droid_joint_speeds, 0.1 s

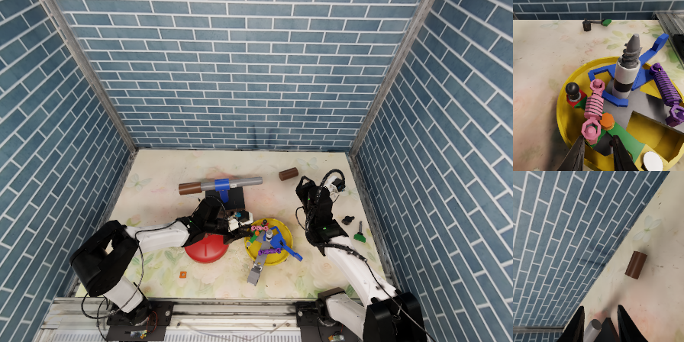R joints 15 64 37 11 14 64, 376 -247 233, 96 0 -27, -23 -50 -83, 30. L joints -41 95 46 13 36 25, 248 -44 104, 10 -87 -49, -99 -10 -2, 25. Camera -108 -59 899, 63 -1 -78, 0 -100 2

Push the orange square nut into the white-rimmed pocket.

[0.00, 0.00, 0.00, 0.00, 0.00, 0.00, 0.67, 0.02, 0.01, 0.00, -0.01, 0.01, 0.01, 0.72]
